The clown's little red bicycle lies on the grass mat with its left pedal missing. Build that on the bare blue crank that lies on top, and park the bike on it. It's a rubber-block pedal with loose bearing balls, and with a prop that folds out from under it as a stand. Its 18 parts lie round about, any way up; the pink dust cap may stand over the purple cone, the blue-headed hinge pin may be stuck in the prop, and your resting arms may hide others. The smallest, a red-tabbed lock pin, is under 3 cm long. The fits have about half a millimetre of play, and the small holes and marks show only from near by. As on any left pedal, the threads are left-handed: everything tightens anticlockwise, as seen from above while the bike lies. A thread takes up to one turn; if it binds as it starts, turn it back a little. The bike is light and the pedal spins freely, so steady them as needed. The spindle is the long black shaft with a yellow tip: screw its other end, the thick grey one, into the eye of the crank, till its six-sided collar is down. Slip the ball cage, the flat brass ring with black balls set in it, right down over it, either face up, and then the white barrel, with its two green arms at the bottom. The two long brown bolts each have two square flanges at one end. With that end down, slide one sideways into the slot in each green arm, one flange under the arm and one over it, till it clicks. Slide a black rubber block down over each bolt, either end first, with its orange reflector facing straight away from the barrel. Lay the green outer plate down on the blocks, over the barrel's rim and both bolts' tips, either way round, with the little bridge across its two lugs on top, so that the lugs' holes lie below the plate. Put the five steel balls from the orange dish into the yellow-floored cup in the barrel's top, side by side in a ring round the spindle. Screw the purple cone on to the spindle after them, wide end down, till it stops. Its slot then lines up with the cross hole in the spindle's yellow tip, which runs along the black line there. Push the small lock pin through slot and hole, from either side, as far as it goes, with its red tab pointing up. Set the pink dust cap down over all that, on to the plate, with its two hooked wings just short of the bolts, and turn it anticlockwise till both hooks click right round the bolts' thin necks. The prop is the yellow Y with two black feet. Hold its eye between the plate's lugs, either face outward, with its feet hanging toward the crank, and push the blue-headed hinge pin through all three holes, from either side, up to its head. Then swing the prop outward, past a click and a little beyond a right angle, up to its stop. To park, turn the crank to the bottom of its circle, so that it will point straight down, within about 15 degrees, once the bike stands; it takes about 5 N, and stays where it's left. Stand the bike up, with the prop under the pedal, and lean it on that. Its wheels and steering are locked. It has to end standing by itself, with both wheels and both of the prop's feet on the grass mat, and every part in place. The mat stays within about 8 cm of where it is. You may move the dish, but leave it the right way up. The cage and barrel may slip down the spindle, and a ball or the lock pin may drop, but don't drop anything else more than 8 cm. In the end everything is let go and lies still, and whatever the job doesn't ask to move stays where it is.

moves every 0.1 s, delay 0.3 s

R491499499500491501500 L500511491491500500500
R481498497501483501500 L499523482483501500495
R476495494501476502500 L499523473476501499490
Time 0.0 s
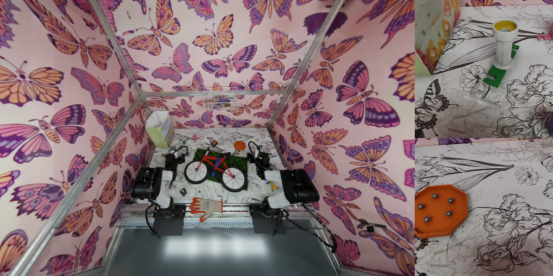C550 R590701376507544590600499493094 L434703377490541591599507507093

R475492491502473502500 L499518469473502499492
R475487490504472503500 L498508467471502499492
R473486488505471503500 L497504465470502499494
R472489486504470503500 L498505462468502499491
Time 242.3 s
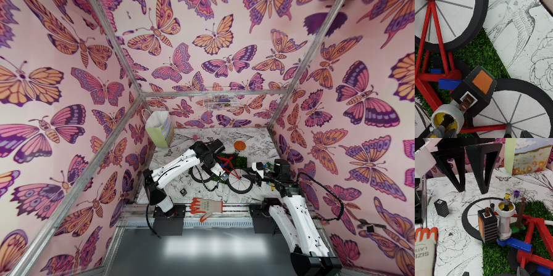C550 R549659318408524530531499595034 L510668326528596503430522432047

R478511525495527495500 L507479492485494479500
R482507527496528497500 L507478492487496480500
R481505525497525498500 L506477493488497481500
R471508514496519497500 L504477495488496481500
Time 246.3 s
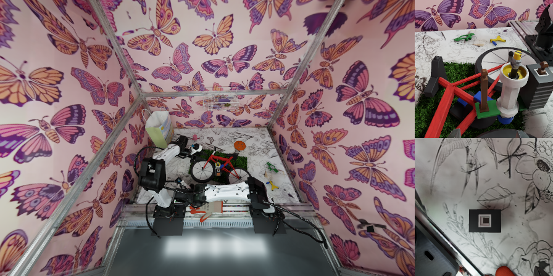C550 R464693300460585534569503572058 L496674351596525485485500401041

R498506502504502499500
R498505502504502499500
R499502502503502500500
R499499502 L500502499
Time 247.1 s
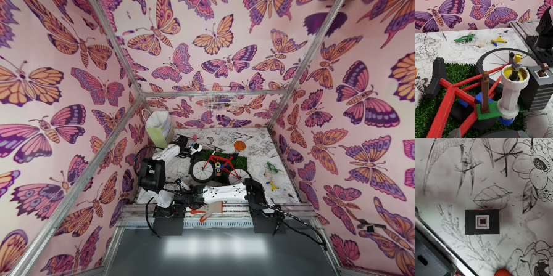C550 R464695300463585537570499571058 L496673351596525486485500401041

hold
R493505502
R487512505498500501500
R484520508
R485526508
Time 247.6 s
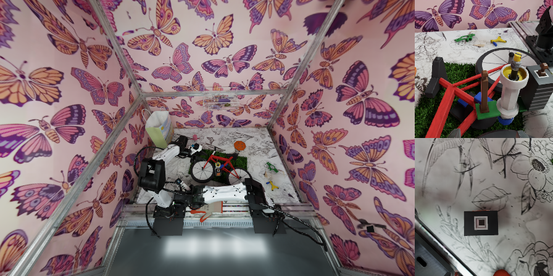C550 R464695301463585538571499571058 L496673351596525486485500401041

R491519508
R494509506
R495501502
R496499501
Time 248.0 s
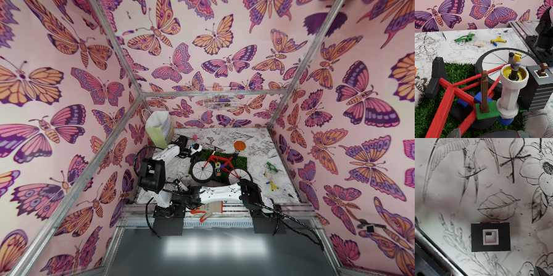C550 R460699301463585538571499570058 L496673351596525486485500401041

R497501500
hold
hold
hold
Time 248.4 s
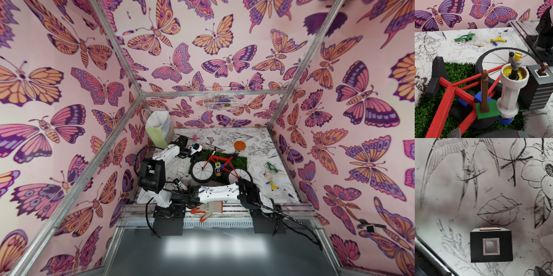C550 R459701303463585538572500570058 L496673351596525486486500401041

hold
hold
hold
hold
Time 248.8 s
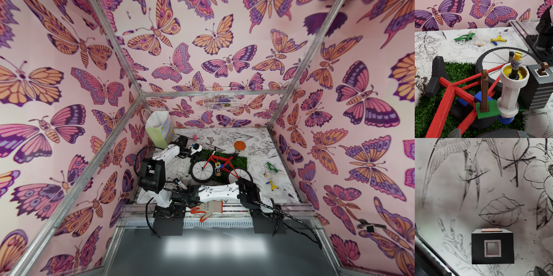C550 R458701303462585536571501571058 L496673351596525486486500401041

R494498503506501505500
R487494506511502512500
R490502505515502515500
R497506505518502515500
R497495501515501513500
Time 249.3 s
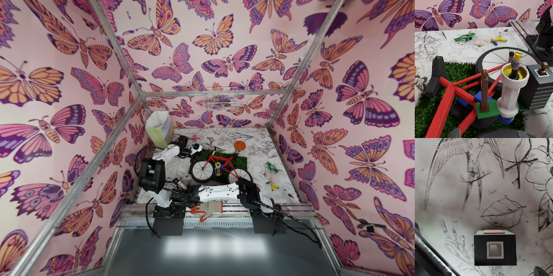C550 R457701303460584537570502571058 L496673351596525486486500401041

R491482503511500513500
R486473507507501512500
R490478508505501509500
R496486507504502506500
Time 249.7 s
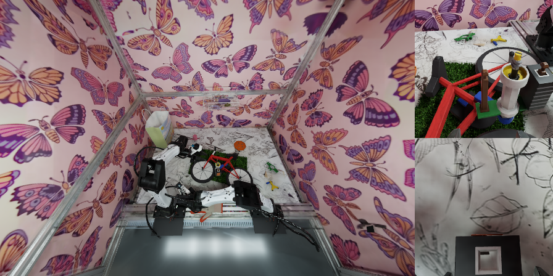C550 R459712304456577546570497571058 L496673351596525486486500401041

R498490507504502504500
R500494509503502503500
R501498509503502501500
R502500508503502501500
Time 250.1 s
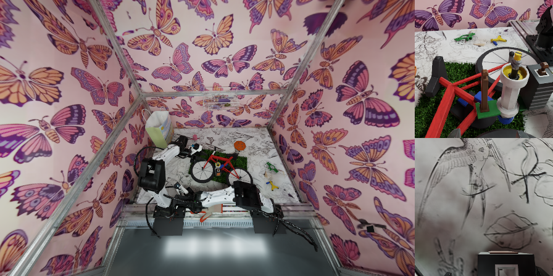C550 R455709304450572548569500572058 L496673351596525486486500401041

R503500506503502500500
R503501504503502500500
R504502504502502499500
R504502504502502499500
